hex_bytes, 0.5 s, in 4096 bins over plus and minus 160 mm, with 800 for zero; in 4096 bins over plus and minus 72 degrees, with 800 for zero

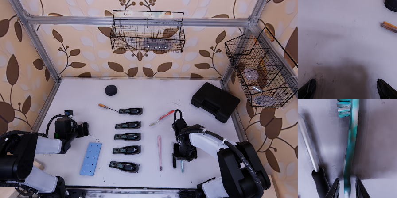R 163 845 324, 0 100 -1, 100 0 -6, 22. L -384 834 492, -6 64 76, 99 -7 14, 93. Camera 862, 0 77 64, 100 0 0

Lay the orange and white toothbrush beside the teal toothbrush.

8C27C156C7FD7FB5F7C06800800800800800800000
